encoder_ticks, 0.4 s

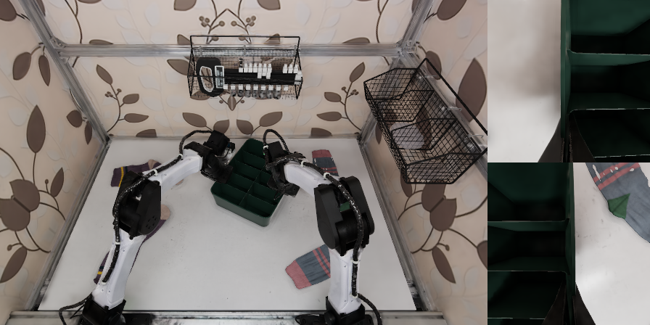R joints 20 115 84 -42 18 47, 432 -201 68, 36 -18 -92, -49 -87 -1, 6. L joints -30 137 117 -46 2 -3, 487 25 58, 32 -22 -92, -46 -88 5, 5. Camera -139 -60 892, 64 1 -77, 1 -100 -1
2278,3362,3005,1569,2249,2583,6,1709,3611,3381,1520,2068,2017,5

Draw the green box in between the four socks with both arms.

2281,3360,3003,1561,2256,2574,0,1709,3595,3360,1526,2046,2030,0
